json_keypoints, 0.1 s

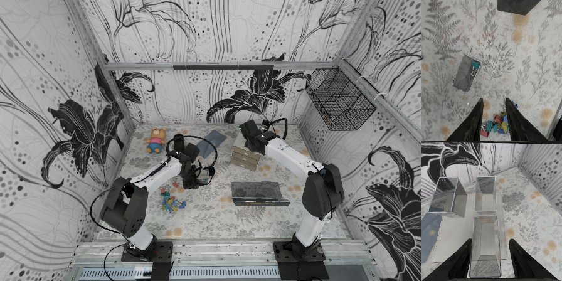R 439 -188 194, 64 -33 -70, -46 -89 -1, 60. L 268 123 99, 6 -25 -97, -98 -18 -2, 36. Camera -123 51 882, 64 0 -76, -1 -100 0
{"right": {"points": [362.4, -148.0, 277.6, 457.2, -152.0, 194.0, 420.0, -223.0, 193.5]}, "left": {"points": [260.2, 153.1, 214.9, 240.0, 117.6, 98.6, 295.4, 127.5, 99.6]}}

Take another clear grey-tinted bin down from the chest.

{"right": {"points": [368.8, -146.0, 268.8, 462.8, -147.0, 184.0, 427.3, -219.1, 183.6]}, "left": {"points": [221.7, 185.2, 211.8, 227.7, 140.1, 97.2, 269.5, 177.9, 98.3]}}
